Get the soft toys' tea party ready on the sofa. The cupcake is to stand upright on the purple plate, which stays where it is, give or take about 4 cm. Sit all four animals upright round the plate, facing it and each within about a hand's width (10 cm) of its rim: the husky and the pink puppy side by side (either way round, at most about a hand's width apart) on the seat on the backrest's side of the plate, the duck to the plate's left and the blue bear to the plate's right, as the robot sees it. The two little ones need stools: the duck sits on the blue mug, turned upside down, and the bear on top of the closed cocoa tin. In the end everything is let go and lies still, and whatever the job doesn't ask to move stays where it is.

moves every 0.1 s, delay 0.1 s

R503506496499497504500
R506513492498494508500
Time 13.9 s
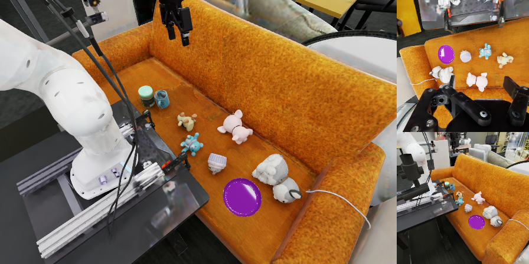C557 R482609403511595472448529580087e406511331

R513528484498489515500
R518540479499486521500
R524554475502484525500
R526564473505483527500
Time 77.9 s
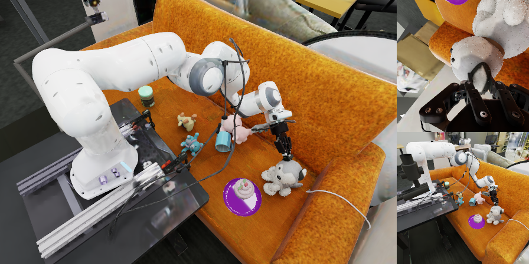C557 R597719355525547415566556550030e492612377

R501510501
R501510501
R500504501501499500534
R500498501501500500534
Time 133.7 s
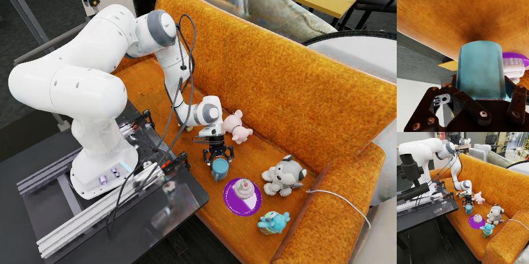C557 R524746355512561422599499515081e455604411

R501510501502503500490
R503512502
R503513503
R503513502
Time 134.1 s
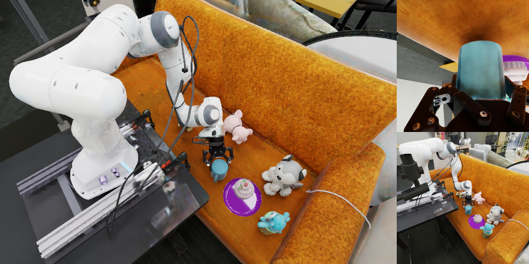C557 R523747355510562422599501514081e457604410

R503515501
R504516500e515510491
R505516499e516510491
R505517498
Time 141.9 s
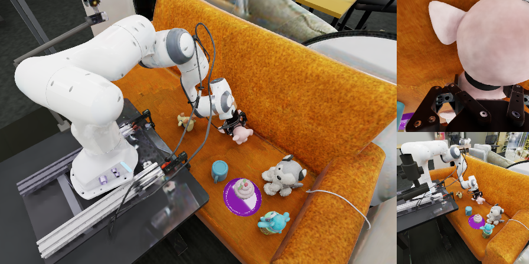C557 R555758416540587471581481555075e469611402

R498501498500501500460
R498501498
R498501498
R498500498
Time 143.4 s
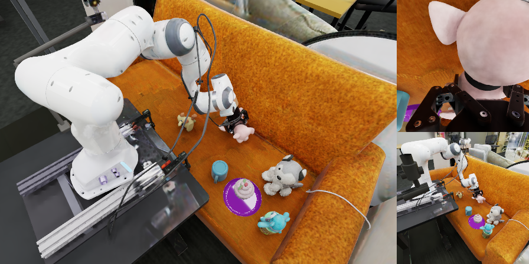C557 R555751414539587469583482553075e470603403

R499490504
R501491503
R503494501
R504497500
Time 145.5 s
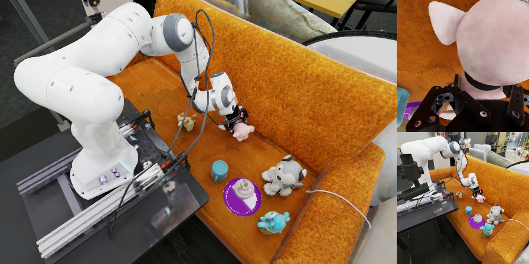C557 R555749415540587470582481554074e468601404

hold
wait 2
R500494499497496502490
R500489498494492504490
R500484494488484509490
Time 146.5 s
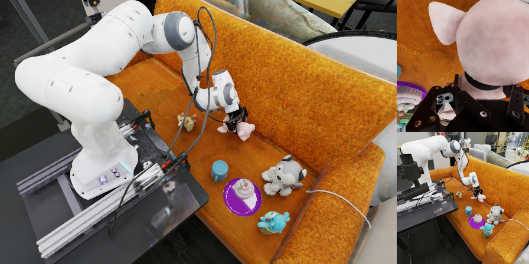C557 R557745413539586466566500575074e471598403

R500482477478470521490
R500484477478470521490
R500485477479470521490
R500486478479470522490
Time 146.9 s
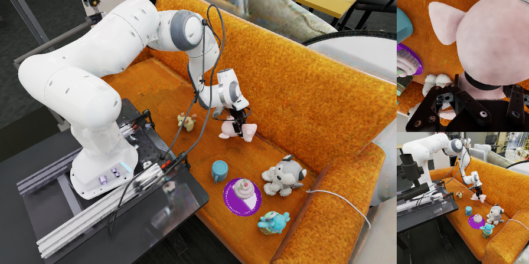C557 R558742406533584458533532589074e477594399

R501487477479470522490
R503487477479469522490
R504487476480469522490
R504488476480469522490
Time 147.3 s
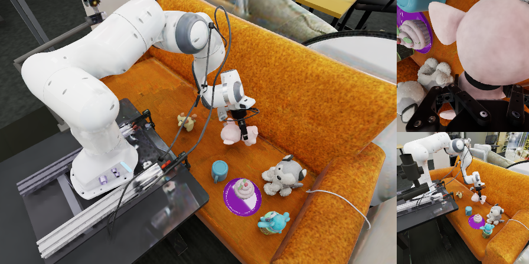C557 R559741399530582452500551586074e481592396

R504488476480470522490
R505489476480470522490
R505489476480470522490
R506491475480470523490
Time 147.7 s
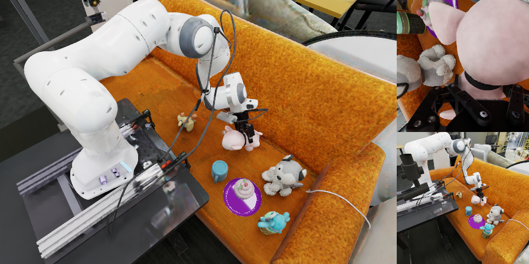C557 R560740392529579446462561569074e484592393

R507492475479470523490
R508494475479471523490
R509496475480471523490
R509499475480471523490
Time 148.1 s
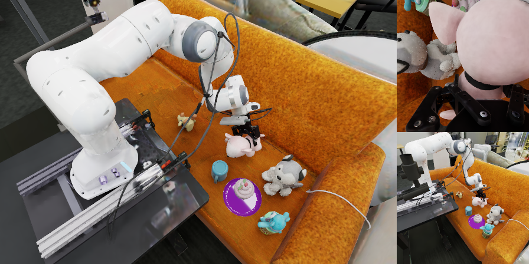C557 R561739384528574439430559540074e486593390

R509500475480471524490
R509502475479472524490
R510503476479473524490
R511505478479473524490
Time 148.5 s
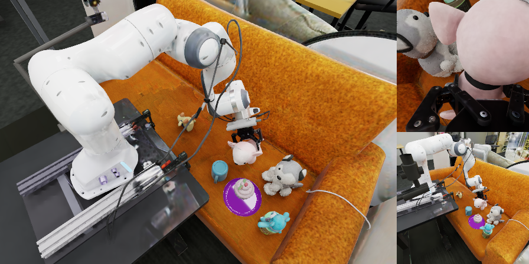C557 R563740376528569434410542506074e488595388

R511506479479474524490
R511510482478475524490
R511513484478476524490
R510517490483481519490
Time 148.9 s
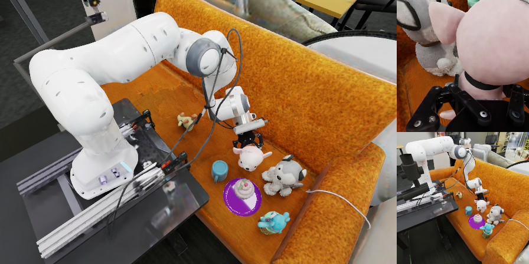C557 R564743368529562427405511471074e489603386

R509520495487487513490
R509513498492492506490
R509506500495496502490
R509500501497498500490
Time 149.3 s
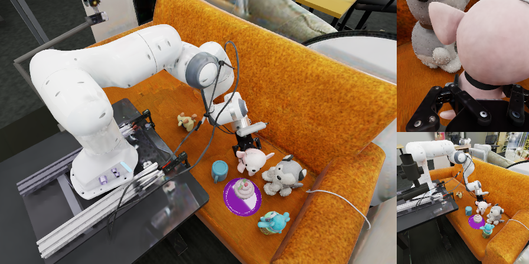C557 R564749367530559425408497461074e488610384

R509496501
R508494501
R507494500
R505496500
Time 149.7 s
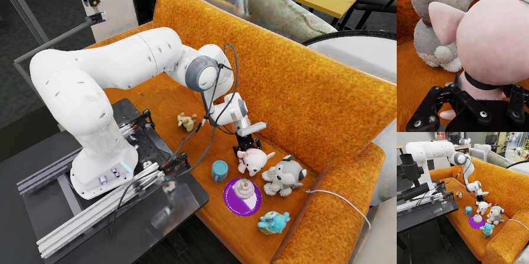C557 R565748367531557424409495460074e488612383

R503498500
hold
hold
hold
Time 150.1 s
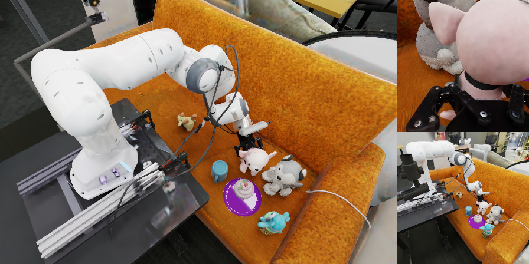C557 R566748367531557424409496460074e489612382

hold
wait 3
R500502500
R499505500500501498490
R499507500
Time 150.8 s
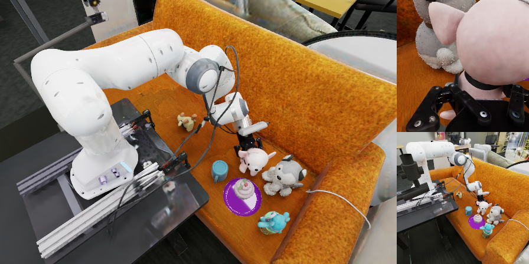C557 R566748367531557424409495460074e488613382

R499509500
R499510500501501497490
R499509501501501497490
R500509501501501497490
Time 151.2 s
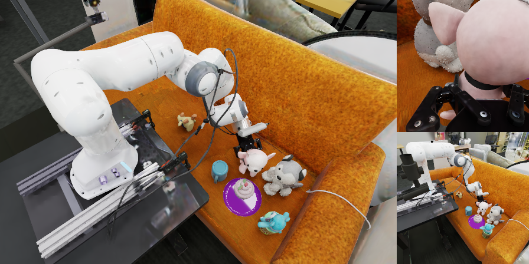C557 R566751367531557424409496460074e488615382

R501509501
R501508501
R501509501
R501510500
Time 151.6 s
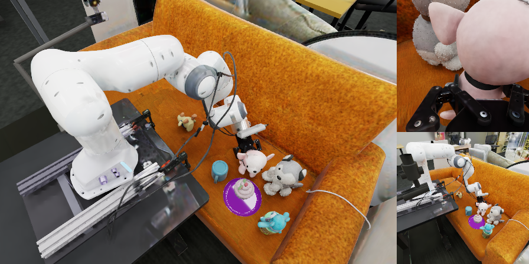C557 R566753367532557424409497460074e487618381

R501509500
R500510500
R500511500
R500511500
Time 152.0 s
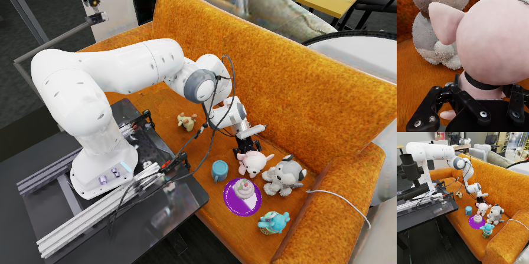C557 R566755367532556424409498460074e487620380

R499513501
R498514500503500500490
R497514500503500501490
R500500500500500500490
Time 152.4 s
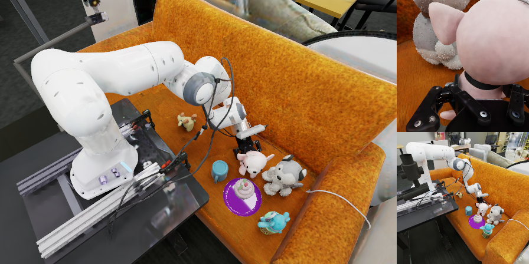C557 R567755367533555423409498460074e486622380

hold
hold
hold
hold
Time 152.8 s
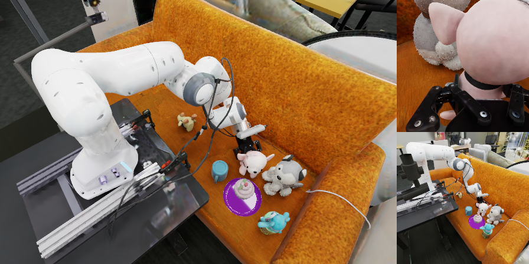C557 R567755367533554423409498460074e486622380

R499501500500500500514
R499501500500500500513
R499501500501500500513
R499501500501500500508
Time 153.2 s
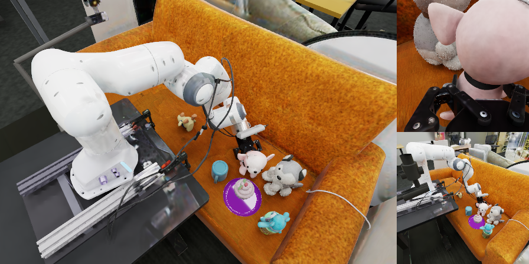C557 R567755367533554423409498459083e486622380

hold
hold
hold
hold
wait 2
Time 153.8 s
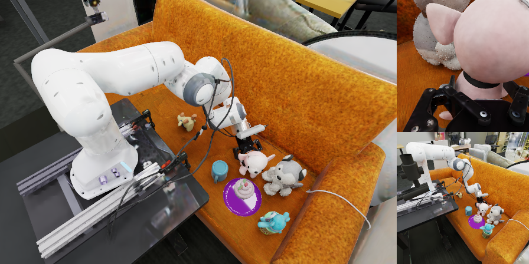C557 R567755367533554423409498460087e486622380

hold
R497495508
R494489516
R487476532
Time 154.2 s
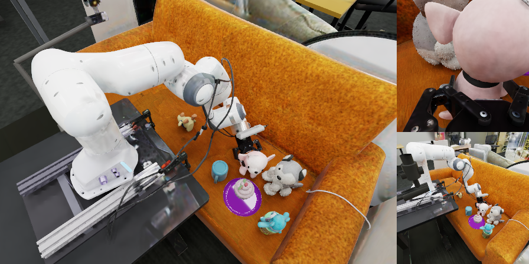C557 R566755367533555423408498460087e486622380

R480464546
R465453556500497501500
R450446558500495502500
R435449555500495502500
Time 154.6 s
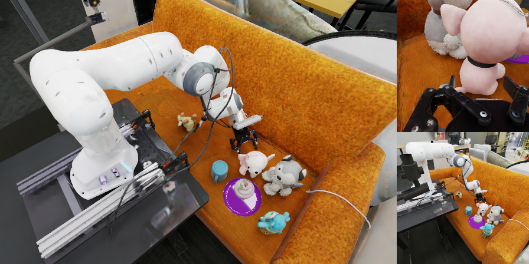C557 R562749382535558426410499457087e485614386

R425453551501494502500
R420460547501494502488
R419466544502493502488
R421472543502493502490
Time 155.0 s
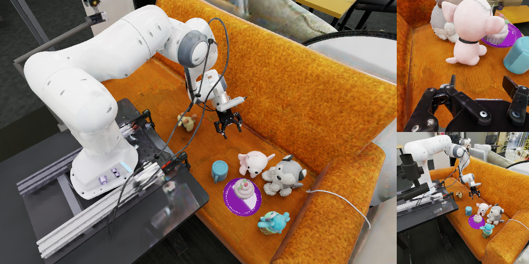C557 R541739401538561431413499451080e478598397

R423476542503493502500e472460521
R425481543503493502500e472468519
R426483543503493502500
R428486543503492501500
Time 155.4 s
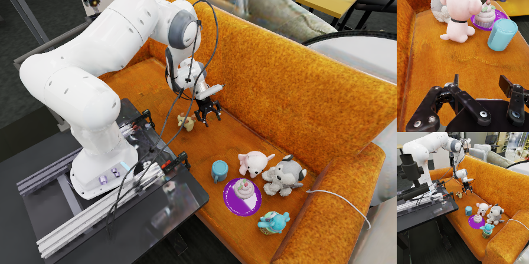C557 R516735418541566437417499445075e470588404

R428488543502492501500
R429492543502492500500
R429495543502492500500
R430501542502492499500
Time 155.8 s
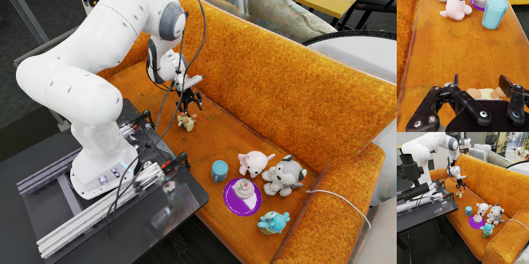C557 R489735436544572447423500436075e459585410

R432506543502492499500
R443518538502492499500
R453530532502493499500
R476536516501495499500
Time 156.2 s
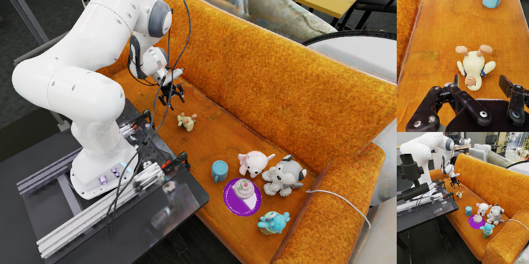C557 R468737449547576455430502429075e450587414

R496538504500497499500
R508529499
R511520500
R510512503
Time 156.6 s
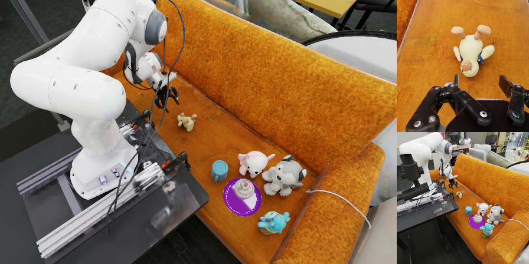C557 R465745449548576456431502427075e446594415

R508507504
R506505504
R505505502
R503504500
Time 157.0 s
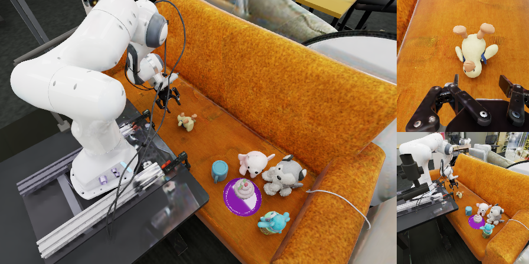C557 R466746450548576457431503428075e447596415

R501503500
hold
hold
hold
